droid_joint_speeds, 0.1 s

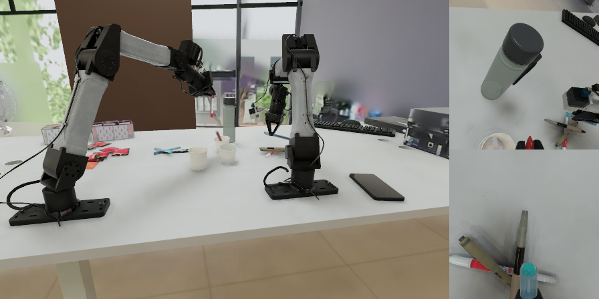R joints -11 113 91 -66 -7 -65, 379 -363 78, 5 12 -99, 80 -60 -3, 7. L joints -44 117 107 -20 4 -29, 425 -117 245, 58 -65 -50, -47 -76 44, 8. Camera -580 22 329, 94 -18 -31, -18 -98 0

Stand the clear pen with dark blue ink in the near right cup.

[0.02, -0.33, -0.19, 0.09, -0.25, 0.10, 1.00, 0.06, 0.09, -0.04, 0.31, 0.24, 0.17, 1.00]
